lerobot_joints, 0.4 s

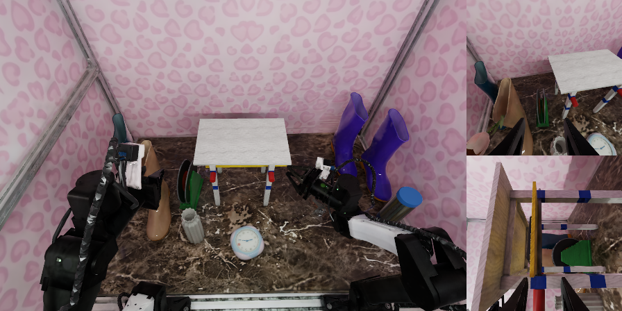R joints 13 80 29 51 -34 89, 359 -127 225, 68 73 -2, -2 -1 -100, 35. L joints -11 44 77 -53 0 0, 229 255 416, 92 -19 -34, -21 -98 0, 44. Camera -119 55 892, 64 1 -77, -1 -100 -2
{"right_j1.pos": 12.7, "right_j2.pos": 80.3, "right_j3.pos": 28.8, "right_j4.pos": 50.7, "right_j5.pos": -34.5, "right_j6.pos": 89.0, "right_grip.pos": 38, "left_j1.pos": -11.2, "left_j2.pos": 44.3, "left_j3.pos": 77.3, "left_j4.pos": -52.6, "left_j5.pos": 0.2, "left_j6.pos": 0.3, "left_grip.pos": 47}

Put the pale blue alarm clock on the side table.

{"right_j1.pos": 14.2, "right_j2.pos": 74.8, "right_j3.pos": 17.8, "right_j4.pos": 42.3, "right_j5.pos": -44.4, "right_j6.pos": 76.0, "right_grip.pos": 40, "left_j1.pos": -11.2, "left_j2.pos": 44.3, "left_j3.pos": 77.3, "left_j4.pos": -52.6, "left_j5.pos": 0.2, "left_j6.pos": 0.3, "left_grip.pos": 47}
